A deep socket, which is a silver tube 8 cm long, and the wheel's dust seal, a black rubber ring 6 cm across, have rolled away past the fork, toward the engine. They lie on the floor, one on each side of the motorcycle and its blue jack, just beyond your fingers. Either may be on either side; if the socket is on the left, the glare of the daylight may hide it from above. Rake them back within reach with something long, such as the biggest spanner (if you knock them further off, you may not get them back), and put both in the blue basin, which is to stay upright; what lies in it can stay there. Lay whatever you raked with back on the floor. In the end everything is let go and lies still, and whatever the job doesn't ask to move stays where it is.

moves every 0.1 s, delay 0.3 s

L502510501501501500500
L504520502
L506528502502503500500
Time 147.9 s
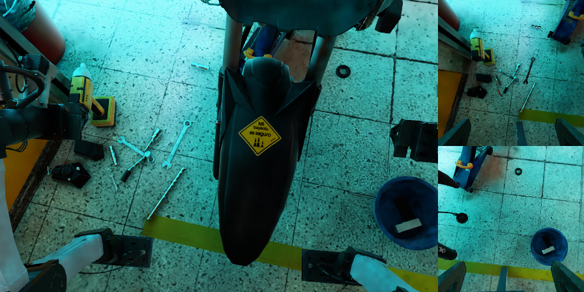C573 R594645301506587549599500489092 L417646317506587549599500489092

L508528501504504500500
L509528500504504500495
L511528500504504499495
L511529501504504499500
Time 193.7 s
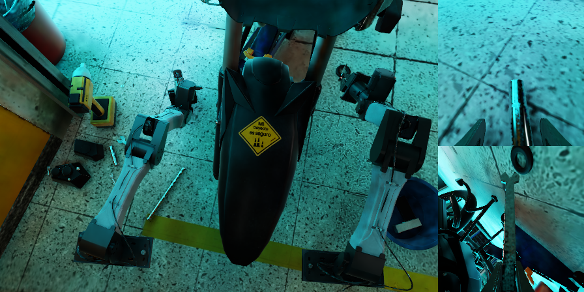C573 R604751391482556581461571442015 L454789404483560578598501520060

R506491507502502497490 L501498501
R506489507502502496490 L501498501
R506489507502501496490 L501498501
R505489507502501496490 L501498501
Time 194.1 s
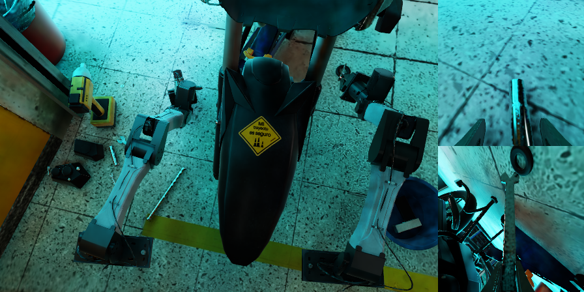C573 R605752392482556581461571442015 L454789404483560578598501520060

R505489507503501496490 L501498501
R505489507503501496490 L501498501
R506490507503501496490 L501498501
R506489507503501496490 L501498501
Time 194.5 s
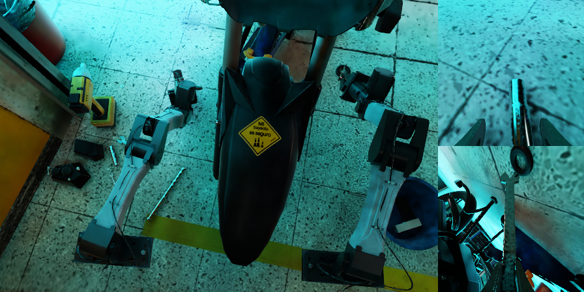C573 R605752392483557581461571442015 L454789404483560578598501520060

R506489507503501496490 L501498501
R506489507503502496490
R506489507503502496490
R506489507503501496490 L500498501
R507496509503502495490 L500499501500500500460
R508503512503504494490 L500499501500499500460
R508509512502504494490 L500499501500500500461
R508511511502504494490 L501498502501500499479
R508508510503503495490 L501498502501500499480
R509505509503503495490 L501499502501500500480
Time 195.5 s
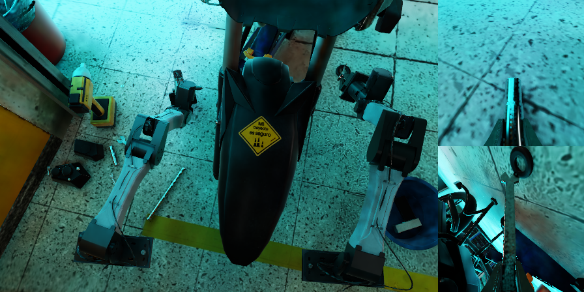C573 R605754393484556581461572442015 L454789403483561578598502520022

R508507506502502496490
R507509504502502496490 L501499502
R506505503501502497490 L502490507502500499490
R505503502501502497490 L503480512504500498490
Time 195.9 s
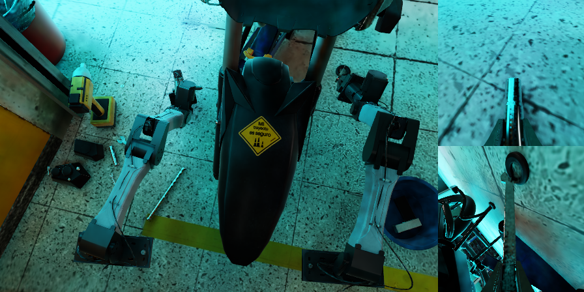C573 R605760394486556581462573443015 L454789403483561578598502520021

R503504495 L504472513504506498490
R502506488 L506464514503512498490
R500507481499501498490 L507459513501520499490
R499506476497501498490 L507452517502525499490
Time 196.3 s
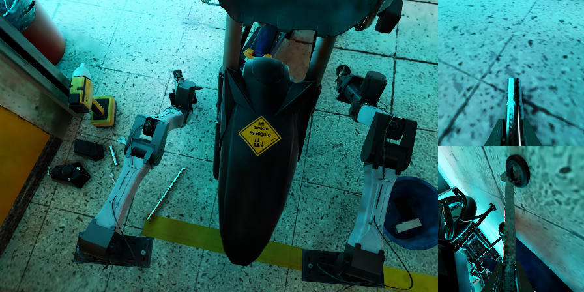C573 R606762395487555583462574445015 L454789404483560578598502520021

R499504472495500499490 L513450515503528498490
R500503470495500500490 L520453509503530498490
R501503469495500500490 L531461499503530498490
R500502469496500501490 L538467491503530498490
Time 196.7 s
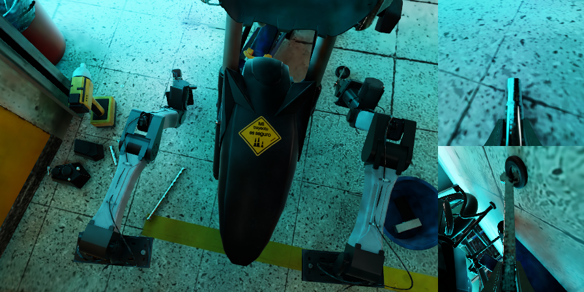C573 R605763391487553584464577447015 L453785403494563578600503505021

R500502468496499501490 L540472486503528497490
R501502468496499501490 L540473485503526497490
R502501466495499501490 L541472486504525497490
R503501465496499501490 L544469486505525496490
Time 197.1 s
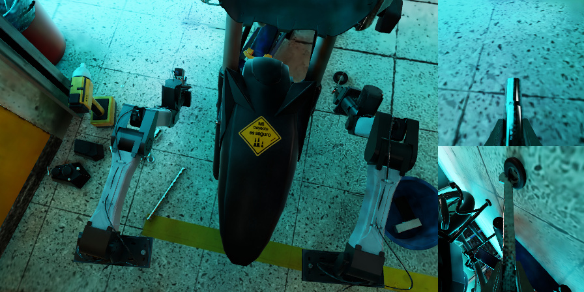C573 R602763384486553584466576446015 L458782399513564576598502481021

R504501465496499501490 L547468486505525496490
R504501465496499501490 L546468485505525496490
R504500464496499501490 L545468485506525495490
R504501464496500500490 L544469484506525495490
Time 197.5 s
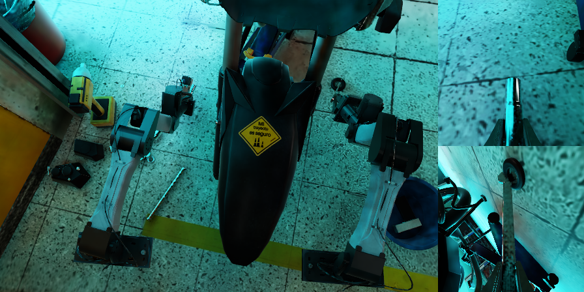C573 R600763376483554583467576444015 L465783391528565570592501461021

R504500463496499500490 L544470482505525495490
R503500462496499500490 L544470481505525496490
R503500460496499501490 L544469482505526495490
R503500460496499500490 L544468482505526495490
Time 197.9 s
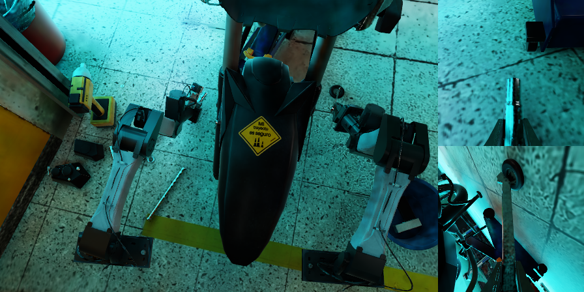C573 R599763367480554582468575442015 L474783383543565562583500444021

R503497461496499500490 L543469480505525495490
R503494462497499500490 L543471478504525495490
R504482473 L543473476503525495490
R506470486 L542473476503525495490
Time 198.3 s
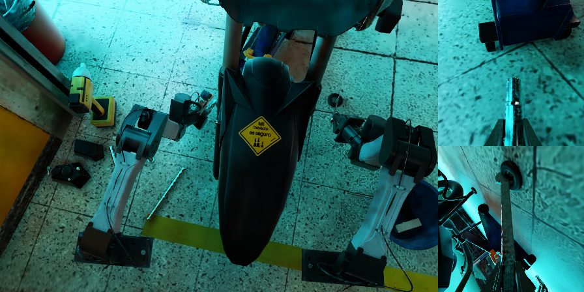C573 R598763357477555580469574440015 L484783376555565552569499428021

R507459496 L542471477504525494490
R509451503502501498490 L542470477504525494490
R511452506504496493490 L542469478504525493490
R512457508506490489490 L543468479505525493490
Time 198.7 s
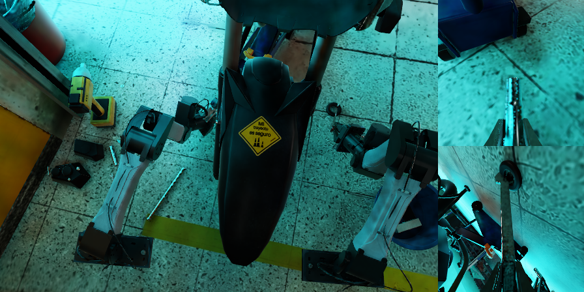C573 R596761348475559577469570436015 L493784367565566539553498415021

R512469506507484484490 L544466482506525492490
R513478506509480482490 L545465484506525492490
R514479508511477479490 L544467483506525492490
R514479510513476478490 L543469482505525491490
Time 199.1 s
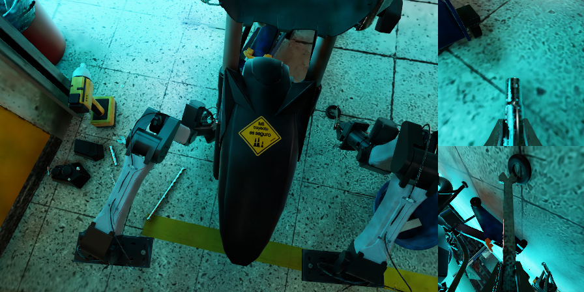C573 R595754347472563573473567431015 L501785357571567523535495406021

R513481510514475477490 L541476484505522491490
R513483509514475478490 L538483485504519491490
R513485508513476478490 L530495487502514493490
R513488506513476478490 L522509485499510495490
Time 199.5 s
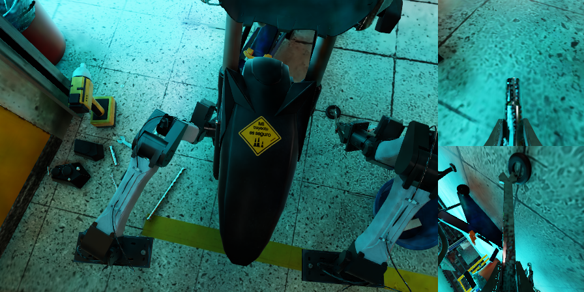C573 R596755346465566566497570429015 L511782351575566509515496401021

R512491505513476477490 L516517485498507496490
R512493504513476478490 L514517487497506496490
R512496503512477478490 L515513489497505496490
R512498502512478478490 L517510492498505496490
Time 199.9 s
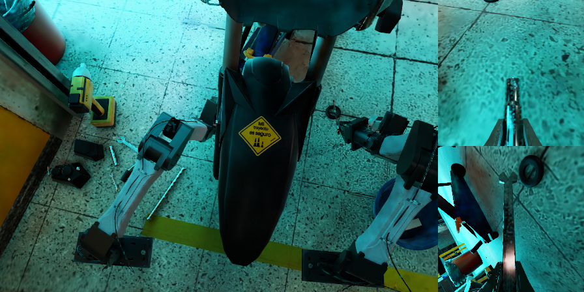C573 R597755346461569562526572436015 L519782350578563504505501400022

R512500500512478478490 L514504492498504496490
R512502499512479478490 L510499492498504496490
R513503500512479478490 L507496492497503496490
R514503500512480478490 L506496493497503496490
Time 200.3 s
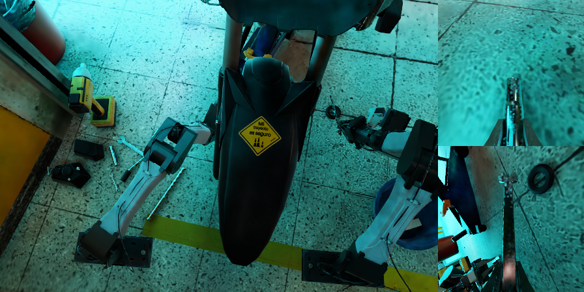C573 R598756346460570559552570451015 L522788349578563503503501400022

R514503500513480477490 L506496493497503496490
R514503499514481477490 L506496493497503496490
R514503500515481478490 L506496493497503496490
R513504497514481478490 L506496493497503496490
